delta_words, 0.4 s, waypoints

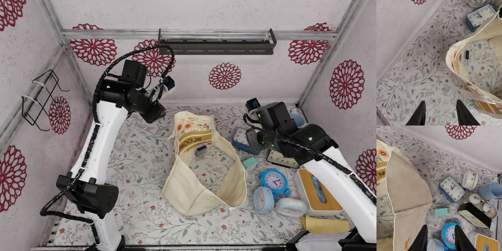R 219 572 442, -9 72 69, 92 -20 32, 34. L -100 557 529, 35 80 49, 64 18 -75, 41. Camera 891, 0 77 64, 100 0 0

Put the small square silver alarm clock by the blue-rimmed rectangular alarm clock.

R left 127 down 8 near 34 tipnear 2 ccw 12 tipleft 5 close 10 L right 0 tipaway 0 open 1
